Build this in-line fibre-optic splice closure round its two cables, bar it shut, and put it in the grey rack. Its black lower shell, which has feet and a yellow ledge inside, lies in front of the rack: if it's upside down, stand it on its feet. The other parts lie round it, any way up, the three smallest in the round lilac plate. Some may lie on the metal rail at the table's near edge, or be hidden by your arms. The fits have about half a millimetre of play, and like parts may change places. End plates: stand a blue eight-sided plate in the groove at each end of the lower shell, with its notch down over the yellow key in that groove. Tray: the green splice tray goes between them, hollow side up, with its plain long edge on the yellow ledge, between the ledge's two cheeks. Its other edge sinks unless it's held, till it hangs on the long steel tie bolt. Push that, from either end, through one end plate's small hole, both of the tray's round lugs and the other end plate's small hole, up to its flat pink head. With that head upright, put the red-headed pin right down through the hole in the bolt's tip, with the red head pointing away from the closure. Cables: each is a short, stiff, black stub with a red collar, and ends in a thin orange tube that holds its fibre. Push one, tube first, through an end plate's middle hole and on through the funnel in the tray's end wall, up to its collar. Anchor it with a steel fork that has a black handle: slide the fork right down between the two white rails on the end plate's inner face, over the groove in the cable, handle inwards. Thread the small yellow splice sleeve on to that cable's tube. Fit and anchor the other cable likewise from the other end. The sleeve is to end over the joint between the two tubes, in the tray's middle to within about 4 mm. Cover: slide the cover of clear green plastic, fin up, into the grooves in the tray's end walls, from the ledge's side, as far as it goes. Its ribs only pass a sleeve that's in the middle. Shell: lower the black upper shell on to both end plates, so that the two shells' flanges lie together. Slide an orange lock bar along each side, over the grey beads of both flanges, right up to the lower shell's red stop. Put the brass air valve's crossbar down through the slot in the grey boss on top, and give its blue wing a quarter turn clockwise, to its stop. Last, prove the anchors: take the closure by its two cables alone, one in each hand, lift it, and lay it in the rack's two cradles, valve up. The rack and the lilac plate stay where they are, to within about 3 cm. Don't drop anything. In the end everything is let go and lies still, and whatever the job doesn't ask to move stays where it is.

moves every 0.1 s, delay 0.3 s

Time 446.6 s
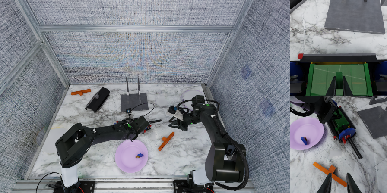C550 R534685354426566516522500598026 L477709367484570569597500523010

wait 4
L500500499500500500536
L500500501500500500536
L501500502501500499520
L500500502
L500489502
L500478502
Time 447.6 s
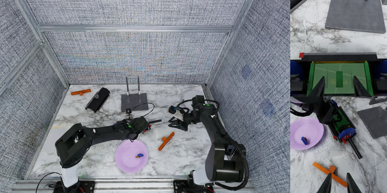C550 R534685354426566516522500598026 L477709366484570569597500523045

L493464509499499500500
L487453517499497500500
L470458532495495500500
L450470544491494502500
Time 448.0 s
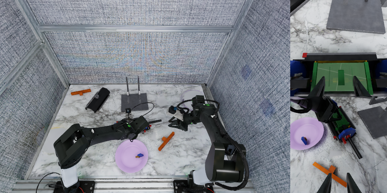C550 R534685354426566516522500598026 L476706366483571569597501523045

L438485551487494503500
L437494551486496502500
L444501550486499501500
L448510550486501500500
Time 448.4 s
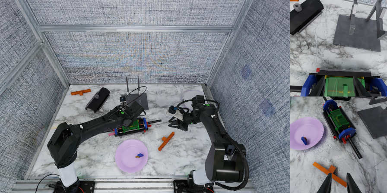C550 R534685354426566516522500598026 L467691377480572566595498530045

L449518552486503500500
L448521553487504499500
L448521554489504498500
L449521555491504497500
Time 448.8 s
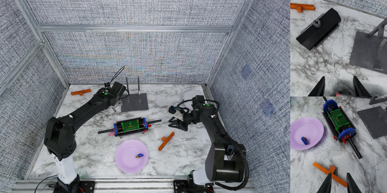C550 R534685354426566516522500598026 L446686394476578558592500538045

L452524552492504496500
L455528549493504496500
L461533542493503497500
L466536537494501498500
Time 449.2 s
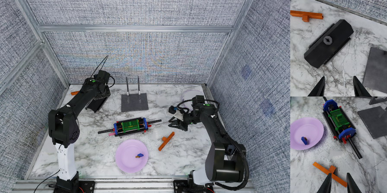C550 R534685354426566516522500598026 L427687411477583551591500541045

L478540525495501499500
L486542516496501499500
L493539509497501499500
L496536510
